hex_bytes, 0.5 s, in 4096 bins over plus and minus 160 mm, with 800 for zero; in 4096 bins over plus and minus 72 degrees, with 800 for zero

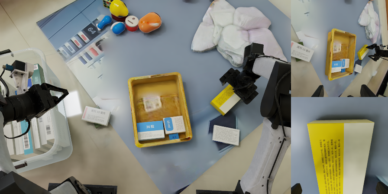R 360 904 352, 0 100 1, 67 1 -74, 94. L -237 632 231, 53 70 48, 73 -67 17, 48. Camera 971, 0 94 34, 100 -1 0

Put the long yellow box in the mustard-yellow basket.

8037FF7FB7FD7FC8000028008008008008008007F9
